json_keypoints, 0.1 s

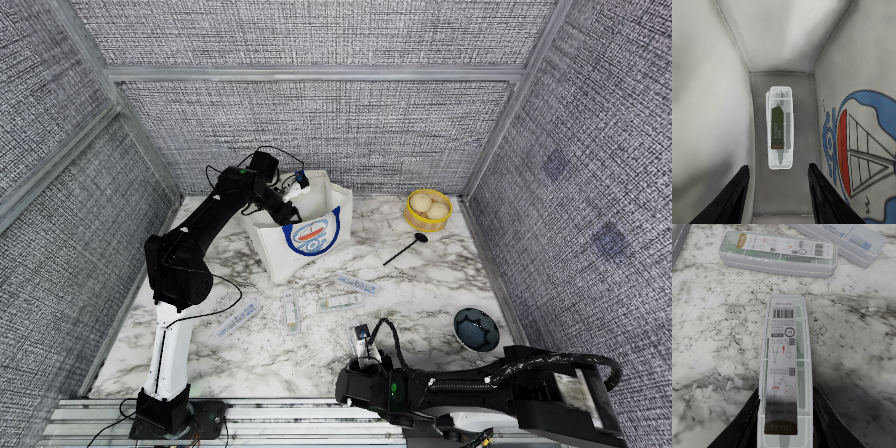R 134 -127 14, 63 17 -76, 28 -96 1, 41. L 509 72 157, 28 -46 -84, -83 -55 2, 52. Camera -58 -56 795, 64 0 -77, -1 -100 0
{"right": {"points": [58.2, -147.4, 105.0, 125.6, -97.6, 13.9, 142.5, -156.1, 14.7]}, "left": {"points": [475.0, 127.0, 258.6, 478.9, 52.4, 158.1, 538.7, 91.9, 156.7]}}

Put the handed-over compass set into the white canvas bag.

{"right": {"points": [55.9, -159.0, 145.9, 112.6, -130.9, 43.4, 121.7, -148.6, 45.5]}, "left": {"points": [469.4, 136.1, 309.4, 475.3, 49.0, 219.4, 538.5, 84.5, 218.4]}}
